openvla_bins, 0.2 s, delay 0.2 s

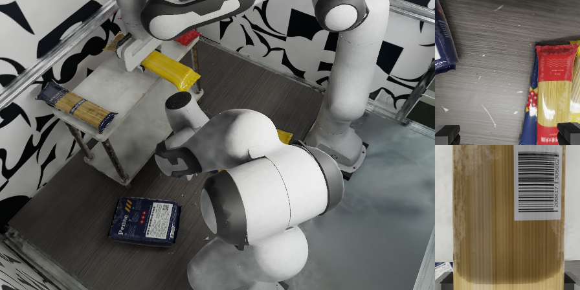R -198 -249 1051, 3 56 83, 54 -71 45, 67. L -52 47 1124, 16 57 81, 39 -79 47, 78. Camera 1177, -2 -53 -84

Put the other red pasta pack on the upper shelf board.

113 121 133 128 128 129 195 140 124 140 128 128 127 255
